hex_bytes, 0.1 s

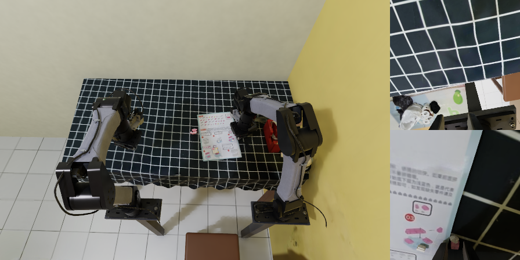R 197 864 495, -5 100 -3, 95 6 31, 17. L -251 742 382, 0 100 -1, 96 0 -28, 25. Camera 879, -1 85 52, 100 1 0

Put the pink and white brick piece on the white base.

800800800800800800F57800800800800800800B71
